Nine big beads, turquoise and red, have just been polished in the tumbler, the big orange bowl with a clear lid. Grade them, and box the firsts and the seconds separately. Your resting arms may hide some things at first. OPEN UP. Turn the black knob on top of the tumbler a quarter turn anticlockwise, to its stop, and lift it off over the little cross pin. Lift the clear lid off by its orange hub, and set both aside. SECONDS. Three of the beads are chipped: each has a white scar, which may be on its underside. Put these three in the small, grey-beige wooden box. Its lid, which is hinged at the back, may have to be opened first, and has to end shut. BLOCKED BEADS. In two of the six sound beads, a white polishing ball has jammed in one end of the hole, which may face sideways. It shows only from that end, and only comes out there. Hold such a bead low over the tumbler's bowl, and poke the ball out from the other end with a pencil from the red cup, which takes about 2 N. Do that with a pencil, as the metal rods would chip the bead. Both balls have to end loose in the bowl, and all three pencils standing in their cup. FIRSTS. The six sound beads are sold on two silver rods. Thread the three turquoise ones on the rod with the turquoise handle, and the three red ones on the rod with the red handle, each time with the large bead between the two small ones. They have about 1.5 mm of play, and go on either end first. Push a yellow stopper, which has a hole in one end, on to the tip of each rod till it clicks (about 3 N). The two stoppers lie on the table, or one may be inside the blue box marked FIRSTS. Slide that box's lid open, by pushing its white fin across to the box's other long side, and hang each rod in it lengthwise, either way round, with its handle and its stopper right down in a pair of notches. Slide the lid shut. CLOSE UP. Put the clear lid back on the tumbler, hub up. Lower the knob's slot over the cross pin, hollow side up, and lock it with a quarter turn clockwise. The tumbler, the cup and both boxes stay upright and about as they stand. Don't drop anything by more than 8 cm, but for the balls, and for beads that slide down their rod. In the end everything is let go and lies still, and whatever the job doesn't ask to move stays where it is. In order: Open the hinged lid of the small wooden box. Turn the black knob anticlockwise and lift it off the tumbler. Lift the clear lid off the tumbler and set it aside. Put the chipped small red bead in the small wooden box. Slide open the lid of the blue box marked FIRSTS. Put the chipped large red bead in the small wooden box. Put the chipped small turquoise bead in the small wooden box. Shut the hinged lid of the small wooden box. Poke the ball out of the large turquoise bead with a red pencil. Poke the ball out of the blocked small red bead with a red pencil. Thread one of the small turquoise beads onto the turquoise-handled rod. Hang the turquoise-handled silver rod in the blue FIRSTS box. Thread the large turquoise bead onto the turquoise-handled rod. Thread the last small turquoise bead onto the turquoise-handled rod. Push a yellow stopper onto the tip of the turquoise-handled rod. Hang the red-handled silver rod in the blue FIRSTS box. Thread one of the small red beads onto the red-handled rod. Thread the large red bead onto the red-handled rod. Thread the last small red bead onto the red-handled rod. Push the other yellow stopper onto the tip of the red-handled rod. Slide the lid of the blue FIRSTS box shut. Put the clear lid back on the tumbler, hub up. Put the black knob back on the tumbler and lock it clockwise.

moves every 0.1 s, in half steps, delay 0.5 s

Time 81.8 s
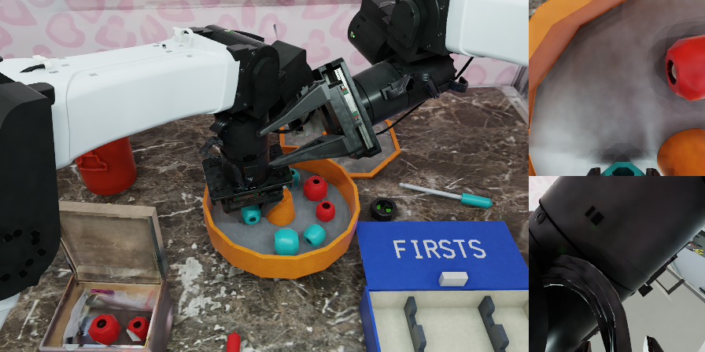C544 R501575339411525462543575450033 L495620354502599512596495526026

hold
hold
R525506508501506494500 L501500498500500500514
R549512515504512486500 L501498498500500500512
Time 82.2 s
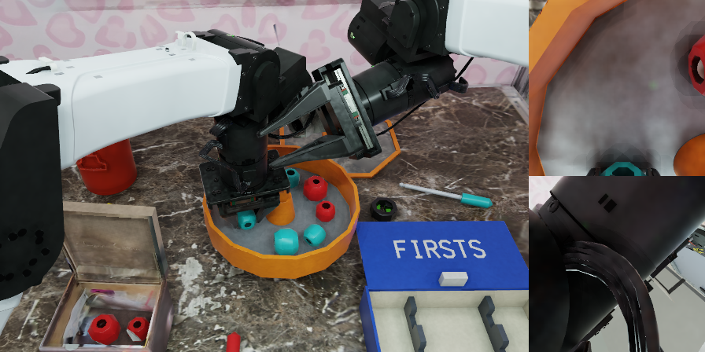C544 R501575339411525462543575449033 L493620353500600510597497526026

R584518526506520478500 L501500498500500500508
R611522532504528470500 L502498504
R628520531506530466500 L500498500500500500500
R633514527507530465500 L498498496
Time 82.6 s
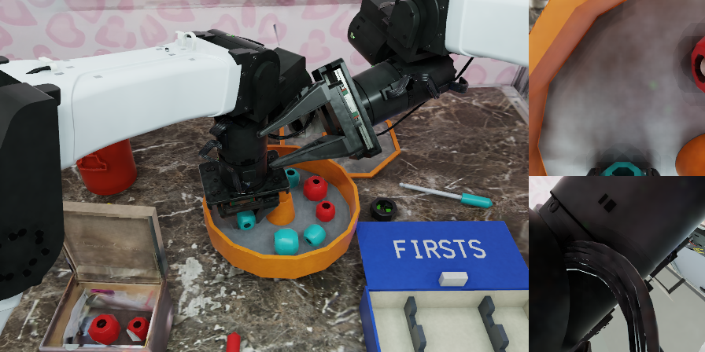C544 R501575339411525462543575449033 L493620352500600510597498526027

R632514524505530464500 L496476491496500502500
R630516523502530464500 L496452484
R626516525502530464500 L502430489500504500500
R622512525503530467500 L507420495504506498500
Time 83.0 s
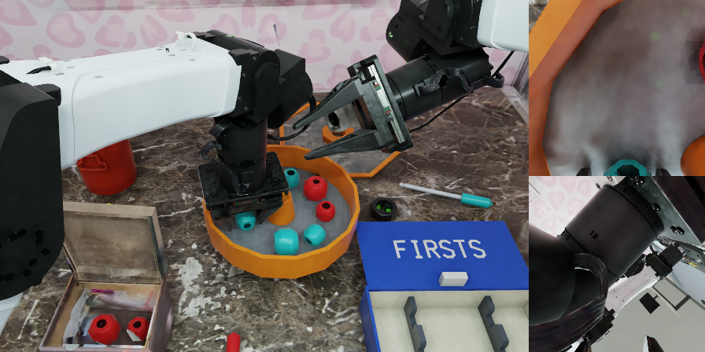C544 R513578346409532473541572445033 L493621352499600509597499526037

R602502520506524471500 L511424493507518495500
R581494515507518476500 L513432486509530493500
R546488504507510483500 L510442467510552494500
R520488493504502489500 L511438453514568492500
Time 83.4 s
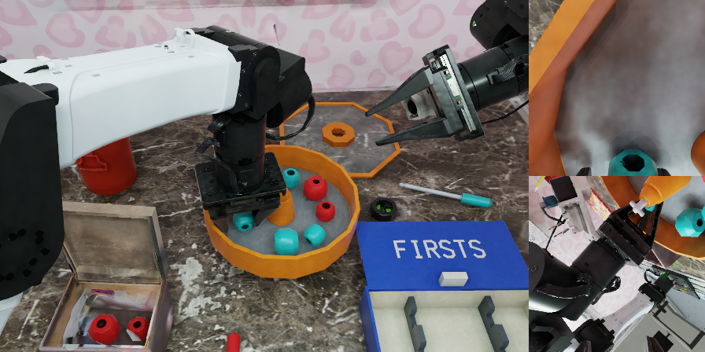C544 R534581354411544491540568438033 L492619350497600506597501526037

R505488487502500492500 L517440447515580490500
R504488486502498492500 L528444456516586489500
R505488487502500492500 L542458471516588489500
R505488487502500492500 L552472479513590489500
